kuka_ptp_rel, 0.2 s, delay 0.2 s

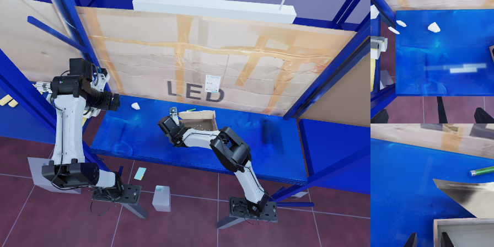R joints 58 128 85 -5 35 33, 373 97 60, 77 16 -61, 19 -98 -1, 27. L joints 12 77 98 -84 6 12, 277 352 319, 46 0 -89, -3 -100 -1, 95. Camera -176 0 938, 54 4 -84, 11 -99 3

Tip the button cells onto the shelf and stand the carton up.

R: PTP_REL {A1 -0.02, A2 -0.16, A3 0.11, A4 -0.44, A5 -0.12, A6 0.31}
R: GRIP(0.0)
